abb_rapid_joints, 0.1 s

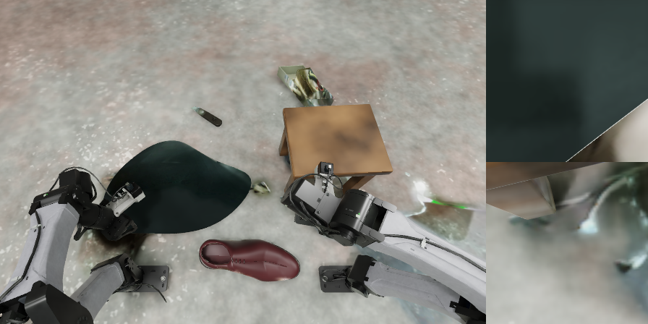R joints 56 67 62 -73 22 63, 168 -174 184, 42 -5 -91, -16 -99 -2, 53. L joints 22 64 39 -67 15 60, 145 339 79, 6 -24 -97, -61 -78 16, 42. Camera -6 2 815, 43 0 -90, 0 -100 0
T_ROB_R: MoveAbsJ [55.9,66.6,62.2,-72.8,22.4,63.4], vmax, fine, tool0;
T_ROB_R: g_MoveTo 52.6;
T_ROB_L: MoveAbsJ [21.8,64.0,39.2,-67.1,14.9,59.8], vmax, fine, tool0;
T_ROB_L: g_MoveTo 41.8;

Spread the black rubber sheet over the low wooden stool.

T_ROB_R: MoveAbsJ [61.7,77.0,67.8,-69.1,29.2,71.0], vmax, fine, tool0;
T_ROB_R: g_MoveTo 47.5;
T_ROB_L: MoveAbsJ [31.6,68.5,44.0,-62.0,22.9,65.4], vmax, fine, tool0;
T_ROB_L: g_MoveTo 42.8;
